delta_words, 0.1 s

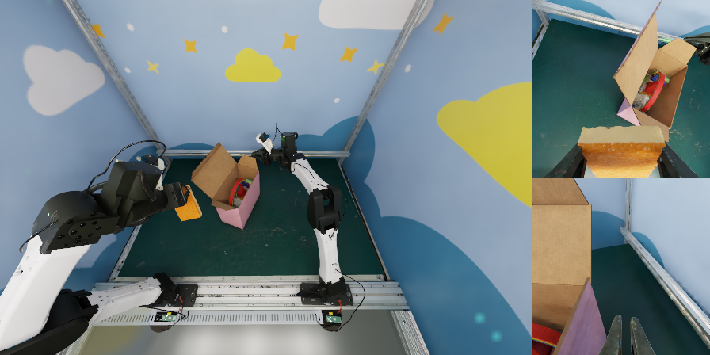R -49 554 596, -93 24 28, 29 -1 96, 7. L -266 424 285, 6 68 73, 97 -22 12, 59. Camera 800, 1 78 63, 100 -2 0

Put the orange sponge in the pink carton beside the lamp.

R left 3 down 9 near 1 tipnear 1 ccw 1 L right 24 up 45 away 22 tipaway 10 cw 5 tipleft 2 close 2
